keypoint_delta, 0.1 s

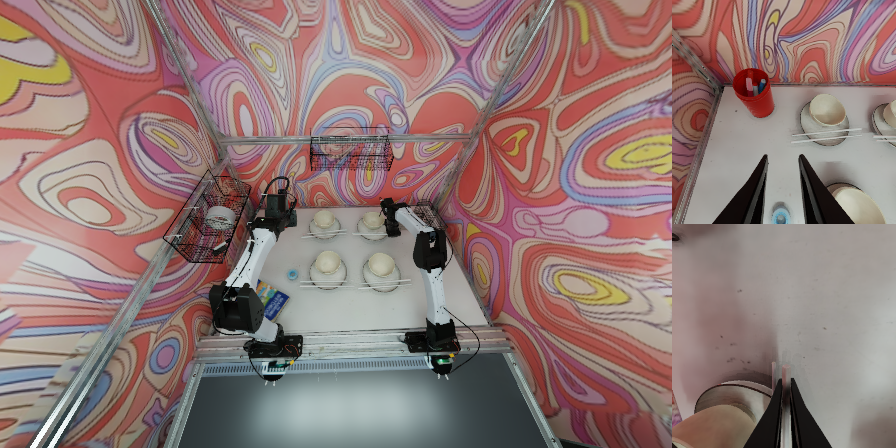R 307 840 637, 23 95 19, 3 19 -98, 7. L -210 618 566, -3 64 77, 100 -1 4, 30. Camera 882, 0 76 64, 100 0 0

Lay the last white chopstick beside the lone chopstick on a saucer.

R497500496507501488506498502 L500500500504500500495500500
